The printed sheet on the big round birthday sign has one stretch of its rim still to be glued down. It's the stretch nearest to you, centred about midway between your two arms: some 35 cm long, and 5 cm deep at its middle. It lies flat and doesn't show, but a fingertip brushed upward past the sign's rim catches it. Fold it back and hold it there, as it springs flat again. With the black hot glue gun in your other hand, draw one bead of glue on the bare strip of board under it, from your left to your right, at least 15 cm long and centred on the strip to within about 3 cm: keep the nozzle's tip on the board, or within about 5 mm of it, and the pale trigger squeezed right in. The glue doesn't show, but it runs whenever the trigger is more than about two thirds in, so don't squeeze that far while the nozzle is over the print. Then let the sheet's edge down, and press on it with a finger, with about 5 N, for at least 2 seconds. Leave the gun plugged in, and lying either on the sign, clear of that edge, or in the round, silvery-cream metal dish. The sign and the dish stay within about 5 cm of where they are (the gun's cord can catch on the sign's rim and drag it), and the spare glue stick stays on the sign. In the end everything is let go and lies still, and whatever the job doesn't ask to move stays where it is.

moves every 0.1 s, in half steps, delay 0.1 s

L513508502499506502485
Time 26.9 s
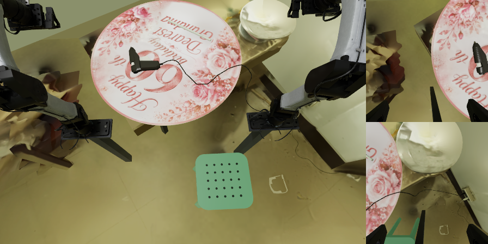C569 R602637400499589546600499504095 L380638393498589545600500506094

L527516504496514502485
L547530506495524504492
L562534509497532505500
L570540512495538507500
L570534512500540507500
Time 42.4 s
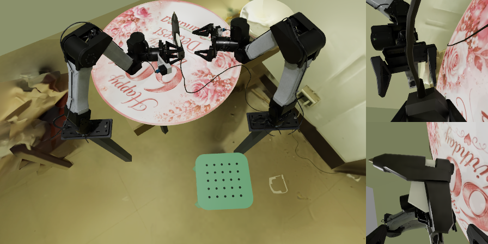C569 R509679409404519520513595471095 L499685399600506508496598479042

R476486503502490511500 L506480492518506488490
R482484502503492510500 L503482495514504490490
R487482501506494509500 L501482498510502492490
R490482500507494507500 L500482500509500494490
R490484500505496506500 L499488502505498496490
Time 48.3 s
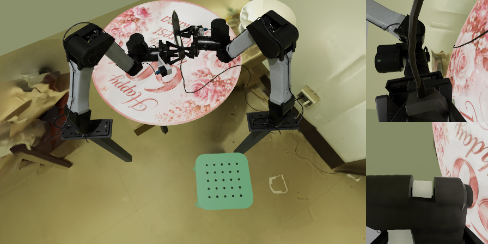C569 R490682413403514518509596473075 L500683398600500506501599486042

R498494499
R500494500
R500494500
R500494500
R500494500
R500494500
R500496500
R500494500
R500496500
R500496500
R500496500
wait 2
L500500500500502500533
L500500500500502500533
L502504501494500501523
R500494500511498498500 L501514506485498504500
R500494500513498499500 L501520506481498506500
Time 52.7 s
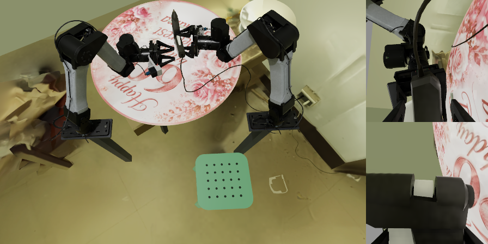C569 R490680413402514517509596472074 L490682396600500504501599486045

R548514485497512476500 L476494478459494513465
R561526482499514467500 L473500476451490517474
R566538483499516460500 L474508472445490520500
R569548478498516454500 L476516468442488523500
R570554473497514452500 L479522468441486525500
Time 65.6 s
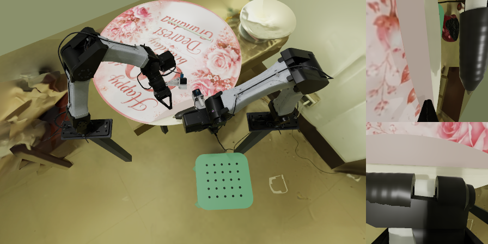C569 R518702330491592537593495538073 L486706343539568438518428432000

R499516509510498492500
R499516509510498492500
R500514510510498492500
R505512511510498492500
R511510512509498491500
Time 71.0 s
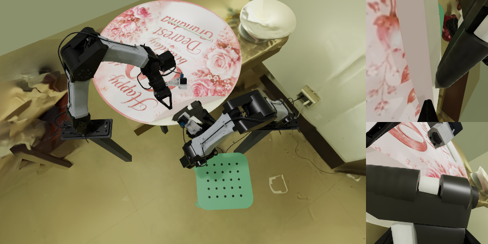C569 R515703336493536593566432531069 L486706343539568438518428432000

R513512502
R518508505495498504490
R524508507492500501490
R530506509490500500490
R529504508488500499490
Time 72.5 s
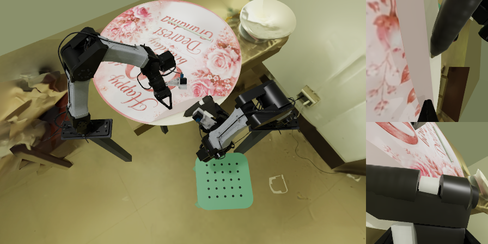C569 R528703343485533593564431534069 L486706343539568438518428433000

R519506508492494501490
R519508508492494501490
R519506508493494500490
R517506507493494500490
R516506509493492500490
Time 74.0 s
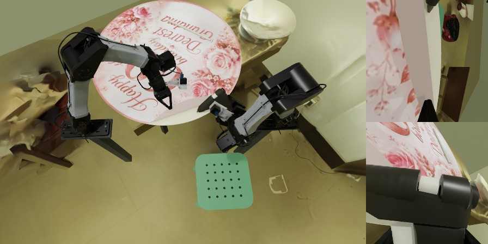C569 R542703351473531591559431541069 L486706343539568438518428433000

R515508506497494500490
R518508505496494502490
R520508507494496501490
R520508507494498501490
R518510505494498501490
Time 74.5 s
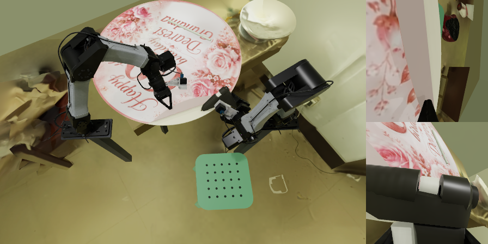C569 R546703354470530591558430542069 L486706343539568438518428433000

R513510502493498503490
R513510502493498503490
R513510502493500503490
R513510502493500503490
R513510502493500503490
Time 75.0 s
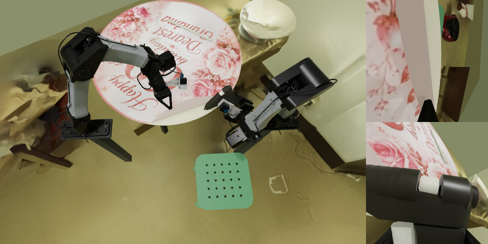C569 R549703355469529591557429542069 L486706343539568438518428433000

R518510503492500501490
R518510503492500501490
R512510501492502501490
R506510499492502501490
R504510498492502501490
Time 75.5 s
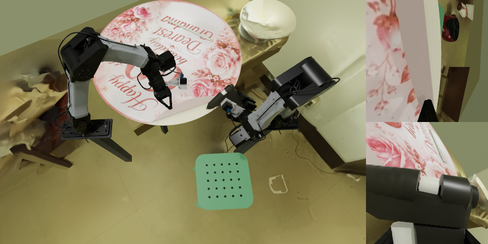C569 R552703356468528590557429542069 L486706343539568438518428433000

R504510498492502501490
R504510498492502501490
R504510498492502501490
R502510497492502501490
R500510497494502501490
R500508497
R500508497
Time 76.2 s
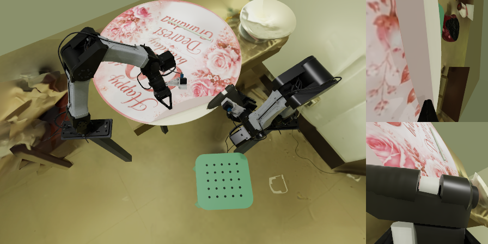C569 R552704356468530590557430543069 L486706343539568438518428433000

R500506497
R500506497
R498504499
hold
hold
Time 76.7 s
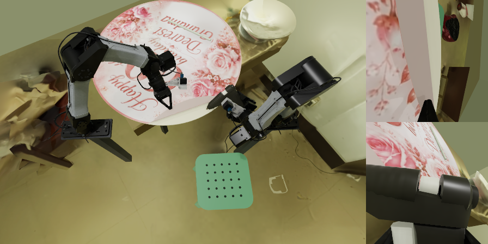C569 R552704356468530590559432544069 L486706343539568438518428433000

hold
hold
R499494502493500495490
R496486502487502491490
R493478503479500488490
R493472507479500488490
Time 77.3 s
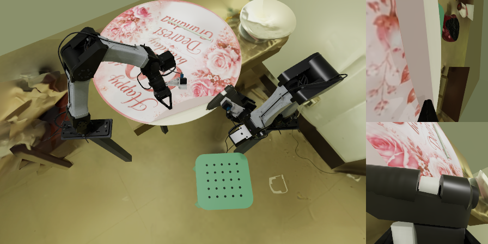C569 R551704355469536588557433547069 L486706343539568438518428433000

R492468511480498486490
R492468514480496483490
R488468516475492483490
R481466516473490486490
R475466519470484486490
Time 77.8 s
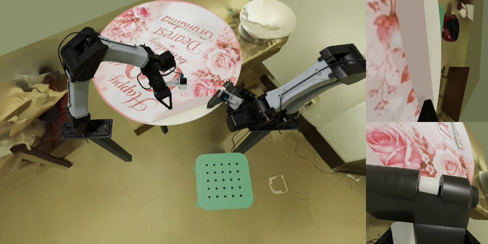C569 R551700357474555579552439560069 L486706343539568438518428433000

R471470521468480487490
R465474522465476490490
R458476522463472496490
R448478522461466500490
R438476525461460507490
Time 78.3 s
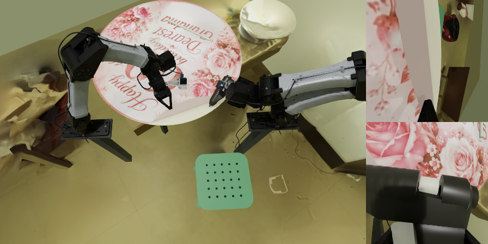C569 R552700363481577561539448576069 L486706343539568438518428433000

R429472528462456512490
R423472529462454515490
R419472531465452519490
R419474531467452523490
R422484531468452524490
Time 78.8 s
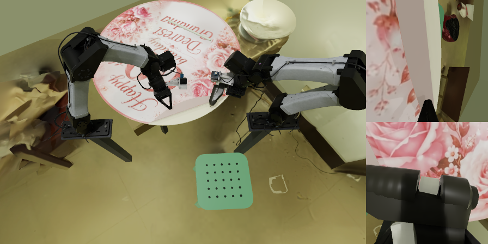C569 R548702368479593531520473594069 L486706343539568438518428433000

R426492529468452524490
R431500525467454526490
R436500521470458525490
R445492515478468524490
R453492508481474523490
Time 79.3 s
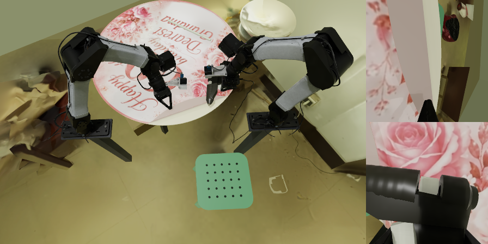C569 R541707373473596501497498600069 L486706343539568438518428433000

R459490506482480522490
R465494507481484521490
R468494507482486519490
R472488505487490518490
R472488505488492516490
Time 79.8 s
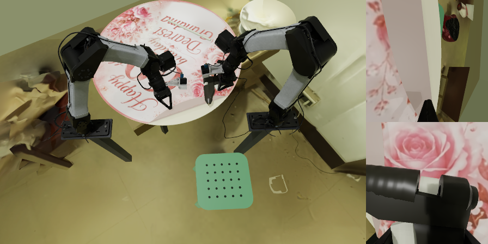C569 R537710375469594486484509598069 L486706343539568438518428433000

R473490503487492515490
R473494503482492515490
R478492504485496514490
R482488502491498513490
R487488498493502510490
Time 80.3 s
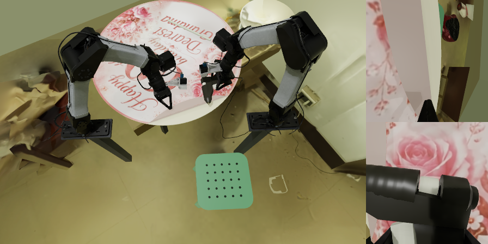C569 R535711375467592478477515596069 L486706343539568438518428433000

R487486498494502508490
R487486498494504508490
R488486499494504508490
R488488499495504507490
R489488502498504506490
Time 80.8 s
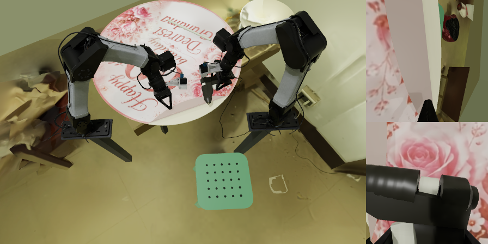C569 R535711375466591476476516596069 L486706343539568438518428433000

R490490503499504504490
R493494503
R496494502
R498496503
R498496503
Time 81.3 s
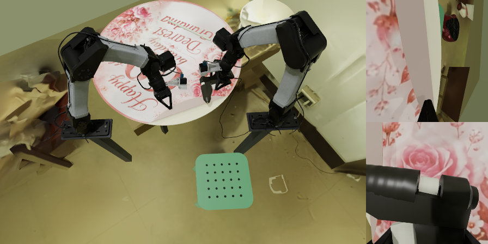C569 R534710374464590475477517596069 L486706343539568438518428433000

R499496504
R499496504
R499496504
R499496504
R499498504
R499498504
R499498504
hold
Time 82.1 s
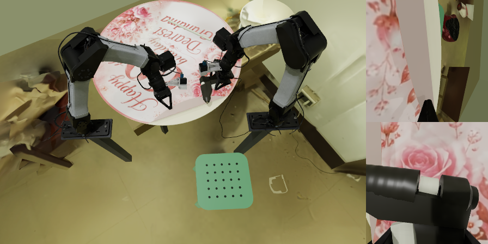C569 R533710375463590475477517596069 L486706343539568438518428433000

hold
hold
hold
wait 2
R500500500500500500514
hold
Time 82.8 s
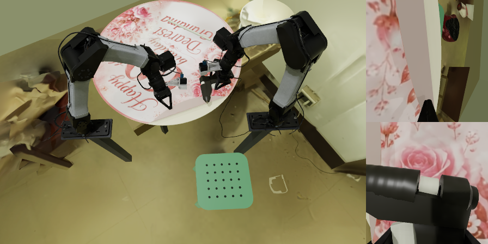C569 R533709375463590476477517596070 L486706343539568438518428433000

hold
R503504500500500497490
R505508496498500496489
R503508495498500496493
R503508495
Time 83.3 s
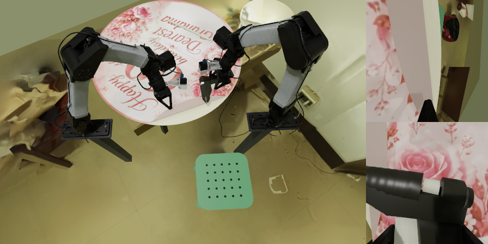C569 R533708376462590477477515596073 L486706343539568438518428433000

R503508495
R503508495
R503508495
R505508496
R505508496
R505508496
R505494496
R504482498
R502474511501500498500 L500490503507498505500
R499470526 L503482507514498508500
R490474552508500503500 L504464512525496513500
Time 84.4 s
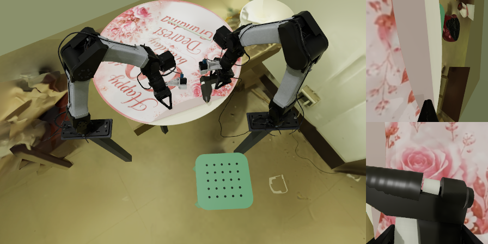C569 R533707376464590476478516596073 L486706344538569439519429432000

R487482571514500505500 L508442520536496515500
R485488580515500506500 L517430514545496517500
R486490583518498505500 L522432511549494520500
R481488587519498508500 L535456493545492522500
R478486590520496509500 L544476479544490524500
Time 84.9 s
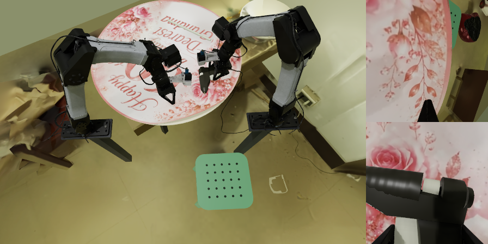C569 R532707388465592482481512597073 L490699346532584456524448418000

R477486584520496509500 L553488474543488523500
R478488577520494509500 L558494473541486522500
R481496558518494510500 L557520481540486523500
R483502545518494510500 L550540488539484525500
R485510531516496509500 L533562499534486521500
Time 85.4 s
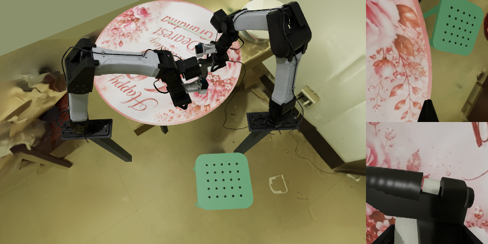C569 R530709400465593488481506598073 L503697338523595478529472409000

R486516527516496509500 L520566507529486518500
R489516522511498508500 L511548512522488511500
R493514517510498507500 L517536514519492504500
R492510514508498506500 L522528513516494499500
R494510513507498505500 L524522507514496498500
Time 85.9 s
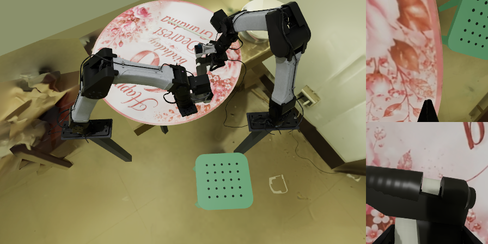C569 R529710402463592491480501598072 L505708338512599491536488407000

R495508511507498505500 L519522504510498497500
R495508511507498505500 L516520502510498497500
R496506509505498503500 L513510502508498496500
R496506509 L509514501507498497500
R497506508 L506520499
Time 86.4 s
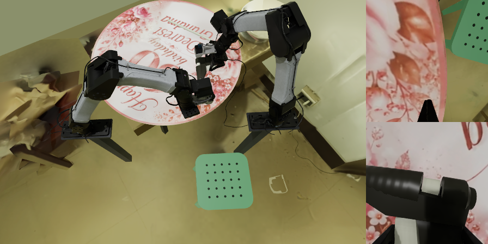C569 R529711403462592492480500598072 L507711338513599495536491407000

R496506509 L501524498
R497506508 L498528499
R497506508 L497530498
R497506508 L495528497
R497506508 L497528498
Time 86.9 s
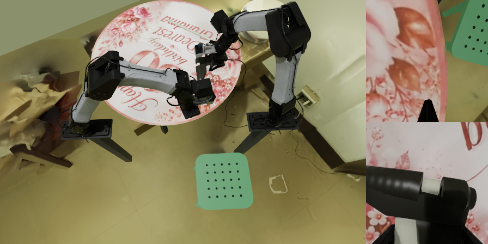C569 R529711403461592492480500598072 L508713339514599496536491407000

R497504508 L497528498
R497504508 L497528498
R498504506 L495528497
R499504504 L497528498
R500504503 L497526498
L497526498
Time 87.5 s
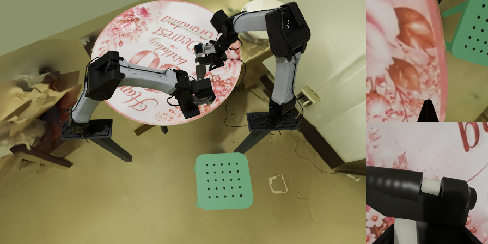C569 R528711403460591493479499598072 L508713339514599496536491407000

L497526498
L497526498
L497526498
L497526498
L497526498
L497526498
L497526498
L497526498
L495526497
L495526497
L495526497
R503502500500500497523 L495526497
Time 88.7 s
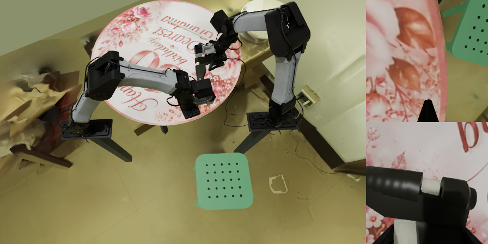C569 R528711404460591493479498598072 L508713339514599496536491407000

R503500500500500497523 L497526498
R502496497498500499513 L497526498
R504488491 L497526498
R504490491 L497526498
R504490491 L497526498
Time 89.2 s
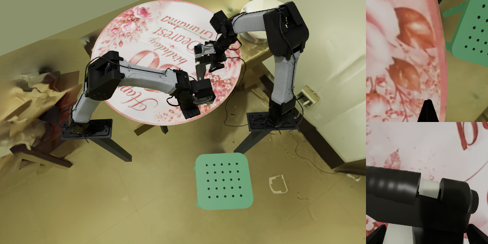C569 R528713405460592495479497598094 L508713339514599496536491407000

R503488492 L495526497
R503488492 L497526498
R507478493 L495526497
R511466498 L497526498
R515444503 L497526498
R518428510 L497526498
R515412513505500503500 L497526498
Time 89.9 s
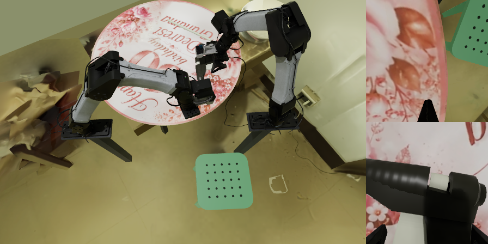C569 R531710403462592492479500598094 L508713339514599496536491407000

R514408512 L495526497
R513408506 L495526497
R514412500 L497526498
R514426498 L497526498
R513436495 L495526497
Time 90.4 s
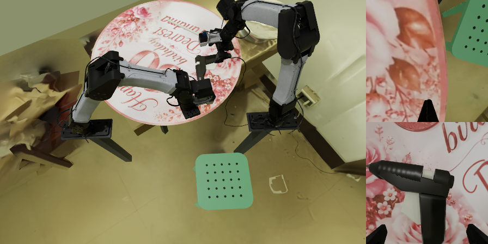C569 R533695406461592494479497598094 L508713339514599496536491407000

R510458497 L497526498
R507472497 L497526498
R503480500 L497526498
R499482502 L497526498
R498482506 L497526498
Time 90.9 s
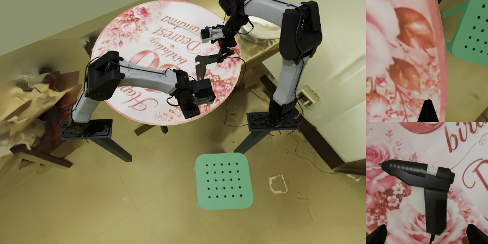C569 R535690405463592492478500598094 L508713339514599496536491407000

R497482508504502505500 L497526498
R497482508504502505500 L495526497
R495484507 L497526498
R496492502 L495512497
R496498499 L497496498
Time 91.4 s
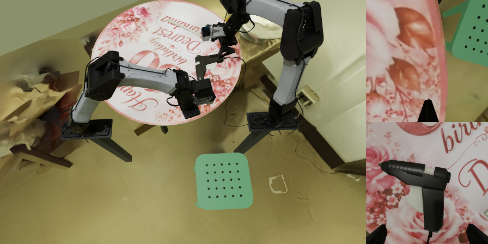C569 R535688406461592494479497598094 L508713339514599496536491407000

R497502498 L495470497
R497502498 L497448498
L497444498
L500432500
L498432499
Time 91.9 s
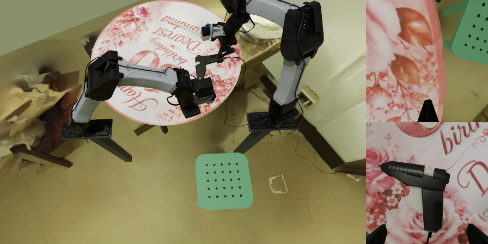C569 R534688406461592494479497598094 L508710338513599496536492407000

L498426499
L498428499
L500432500
L500432500503498495500
L503432500502498494500
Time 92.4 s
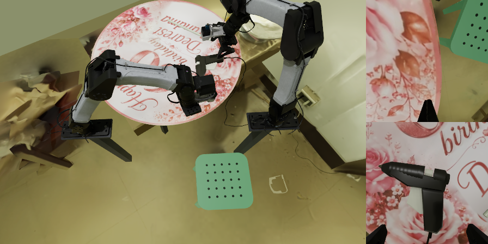C569 R534687406460592494479497598094 L508706338511599496537492407000

L503430500503500492500
L503432500503500492500
L500432500503500492500
L503436500503500492500
L503440500504500491500
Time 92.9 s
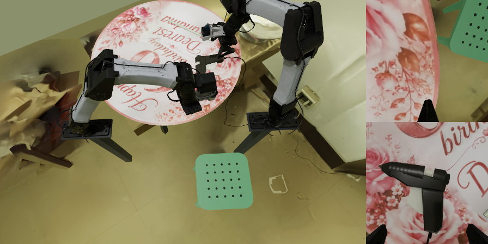C569 R534687406460592494479497598094 L508702338510599496537492407000

L503446500504500491500
L503448500504500491500
L503450500503500492500
L503450500503500492500
L504456501503500492500
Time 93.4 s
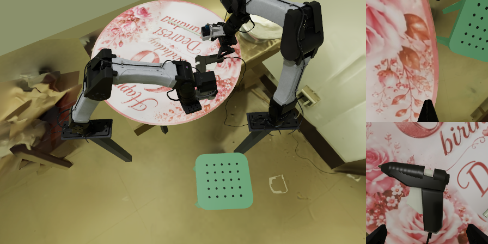C569 R534688406460592494479497598094 L508700338510599496537492407000

L503470500502500494500
L500488500
hold
L500508500
L500508500
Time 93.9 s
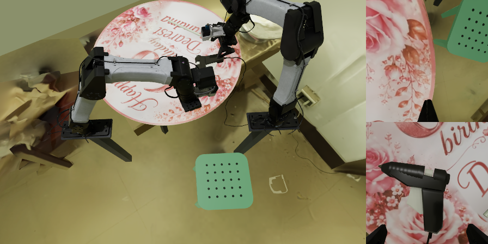C569 R534688406460592494479497598094 L508694338513599497536492407000

L502508501
L502508501
L502508501
L502508501
L503506500
L500506500
L500508500
L500508500
L500508500
L500508500
L500508500
L500506500
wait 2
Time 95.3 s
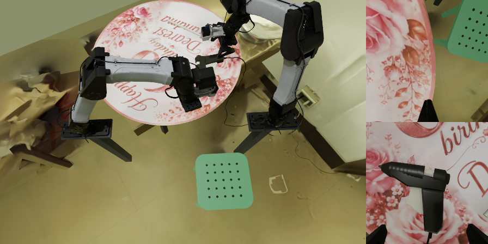C569 R534688406460592494479497598094 L508695338513599497537492407000

hold
hold
hold
hold
hold
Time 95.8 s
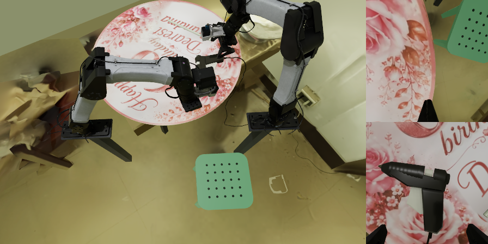C569 R534688406460592494479497598094 L508695338513599497537492407000

done
